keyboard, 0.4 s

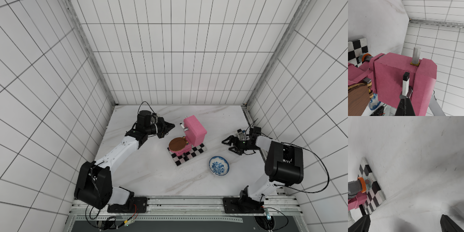R 345 831 445, -61 71 35, 68 70 -23, 84. L -9 639 467, 84 35 43, 27 -93 24, 0. Camera 882, 0 76 64, 100 0 0

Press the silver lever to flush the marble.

L> d1 f3 w1
